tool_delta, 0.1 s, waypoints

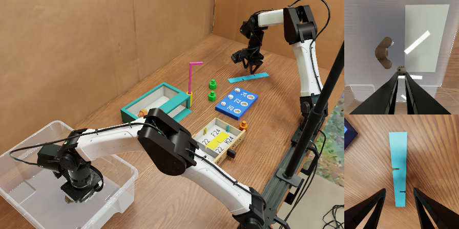R 378 728 1164, 1 100 -1, -28 1 96, 56. L -264 746 467, -11 99 8, 59 0 81, 14. Camera 779, 0 66 75, 100 0 0

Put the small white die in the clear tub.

R500500500500500499501 L500501501499500500522
